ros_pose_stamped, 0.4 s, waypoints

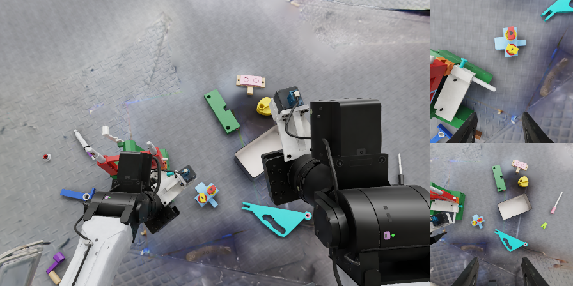R 273 -211 420, 51 -2 -86, -3 -100 1, 50. L 311 15 173, 14 -25 -96, -93 -36 -4, 53. Camera 165 -64 875, 34 -10 -93, -29 -96 0
right_pose: {position: {x: 0.2733, y: -0.2114, z: 0.4195}, orientation: {x: 0.965, y: -0.011, z: 0.263, w: 0.008}}
right_gripper: {position: 0.0496}
left_pose: {position: {x: 0.3105, y: 0.0149, z: 0.1735}, orientation: {x: 0.815, y: -0.561, z: 0.129, w: 0.064}}
left_gripper: {position: 0.0526}

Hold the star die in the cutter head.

right_pose: {position: {x: 0.2711, y: -0.2074, z: 0.4155}, orientation: {x: 0.969, y: -0.003, z: 0.246, w: 0.001}}
left_pose: {position: {x: 0.3174, y: -0.0294, z: 0.1318}, orientation: {x: 0.737, y: -0.661, z: 0.113, w: 0.085}}
left_gripper: {position: 0.0537}
